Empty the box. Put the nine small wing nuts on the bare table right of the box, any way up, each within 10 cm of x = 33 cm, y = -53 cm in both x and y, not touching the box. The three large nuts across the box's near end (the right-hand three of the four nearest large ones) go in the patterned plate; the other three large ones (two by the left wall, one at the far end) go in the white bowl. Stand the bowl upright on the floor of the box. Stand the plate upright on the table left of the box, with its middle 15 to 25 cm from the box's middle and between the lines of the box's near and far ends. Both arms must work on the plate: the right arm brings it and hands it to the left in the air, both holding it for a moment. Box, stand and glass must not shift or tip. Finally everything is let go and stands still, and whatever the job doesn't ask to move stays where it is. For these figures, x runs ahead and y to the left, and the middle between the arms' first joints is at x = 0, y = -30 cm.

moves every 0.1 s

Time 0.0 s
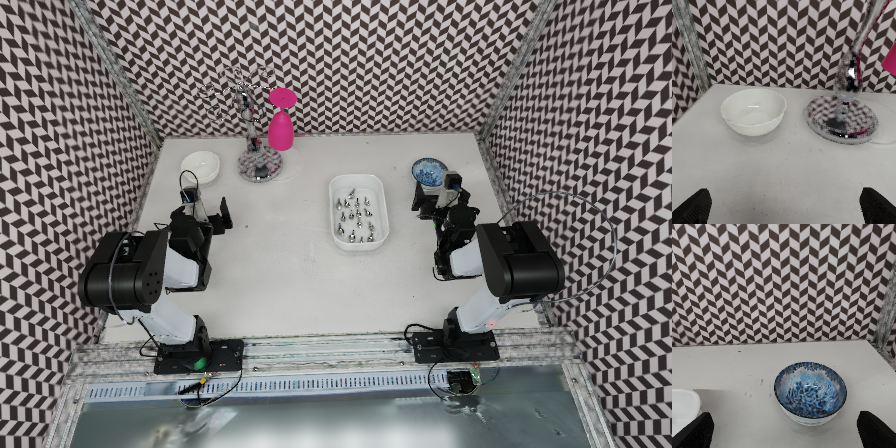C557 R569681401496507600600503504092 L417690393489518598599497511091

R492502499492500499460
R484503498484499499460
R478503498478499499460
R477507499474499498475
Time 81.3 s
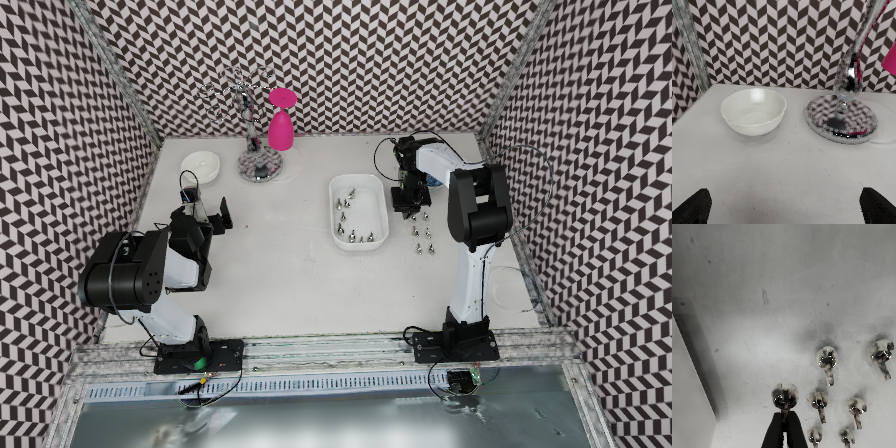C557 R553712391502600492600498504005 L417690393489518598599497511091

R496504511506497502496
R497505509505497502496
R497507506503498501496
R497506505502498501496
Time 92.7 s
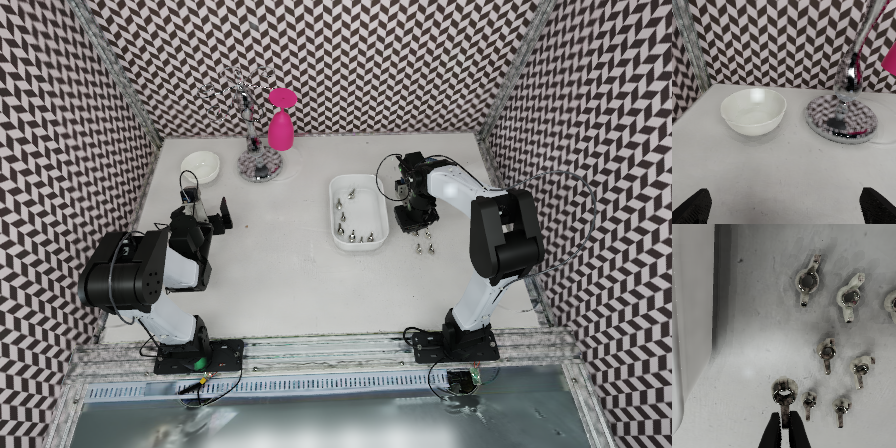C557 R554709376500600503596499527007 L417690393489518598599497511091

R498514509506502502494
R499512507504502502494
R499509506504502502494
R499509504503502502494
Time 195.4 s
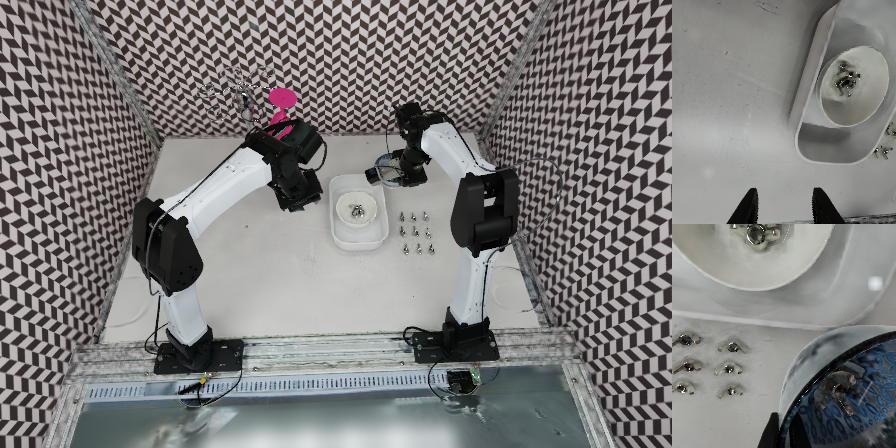C557 R548692405497598519474481595008 L487677378524595519591471530034

R458461492509486503493 L477494499504519500500
R465463496509489503493 L483494500503515500500
R464465494509488504493 L483494499503516500500
R464466491509488504493 L483494499503518500500
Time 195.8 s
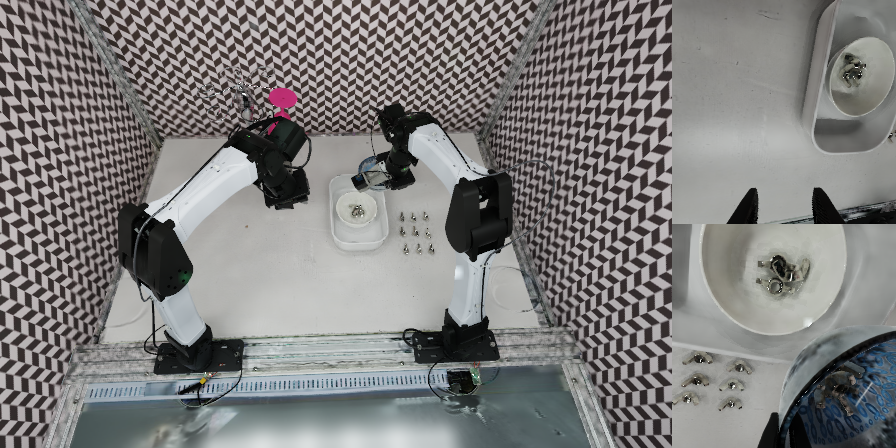C557 R538689401494598518462481591008 L481675378526595518594471517034

R458466487509486504493 L477494497503519501500
R465468490509489504493 L482494498503515500500
R465472487508488504493 L483494497503516500500
R466475485507488504493 L482494496503518500500
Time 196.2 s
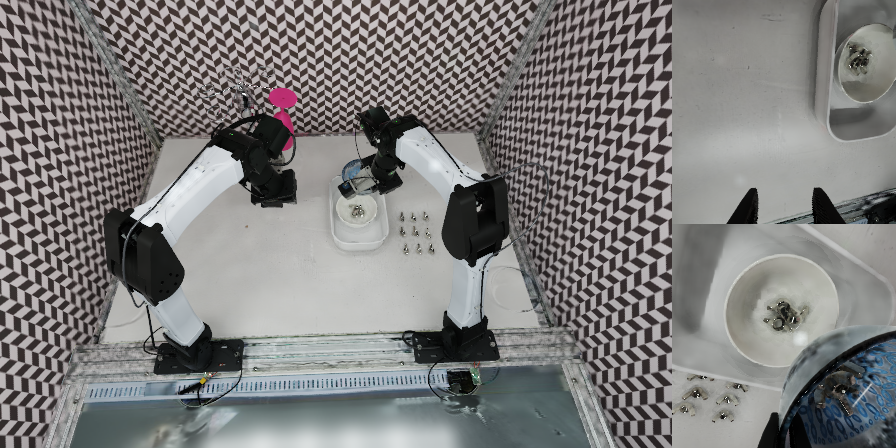C557 R528686396491598519451479585008 L475673377527595517596472503034

R462477480506486504493 L476495496503519501500
R469478484506489504493 L482495497502515500500
R468479482506488504493 L491497498501511500500
R468481480506488505493 L499499498500508499500
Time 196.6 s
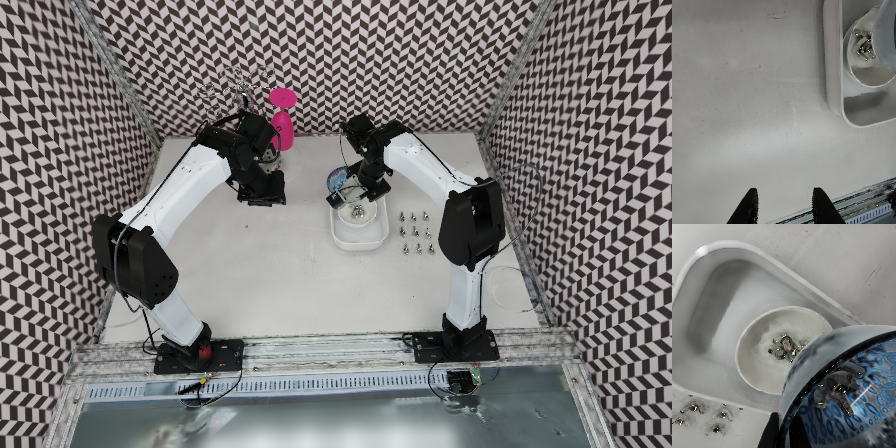C557 R519686389489598517441480578008 L470672376528595516596473492034

R463482476506486505493 L501499500500505499500
R469480482507489505493 L501499501500504499500
R467481483507488506493 L501499502
R469482483507489507493 L501499502
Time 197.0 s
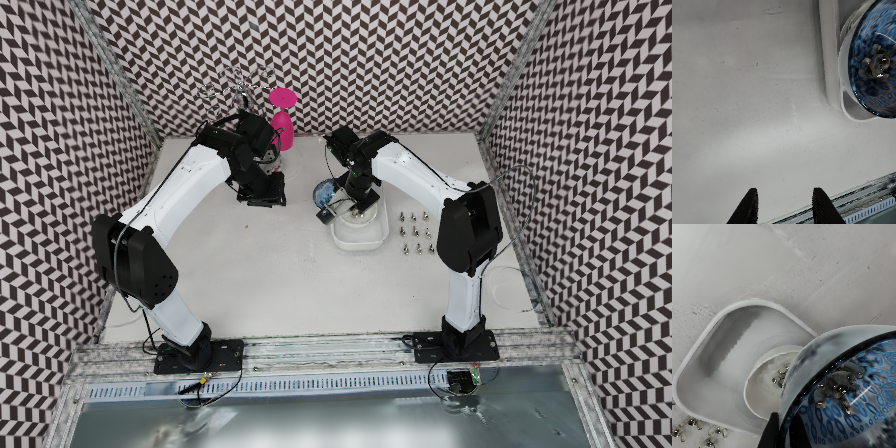C557 R512688381487598514431481570008 L470672375529595515596473488034

R467484481507488507493 L501499503
R468483482507489507493 L501499503
R471482486507490507493 L501499502
R475481491507492508493 L501501502
